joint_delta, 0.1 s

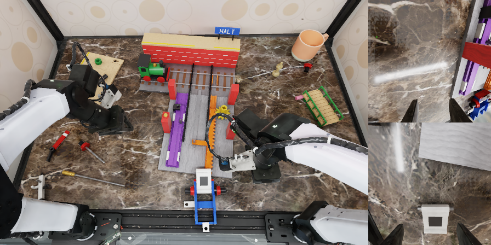R joints 40 81 47 -61 6 -55, 159 -195 57, -3 -14 -99, 100 8 -4, 65. L joints -6 89 58 -54 24 -8, 272 209 87, 4 -41 -91, 1 -91 41, 38. Camera -3 5 702, 43 3 -90, 1 -100 -3

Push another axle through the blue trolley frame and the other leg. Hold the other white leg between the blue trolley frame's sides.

R516521534450583513501 L560513528443445433501
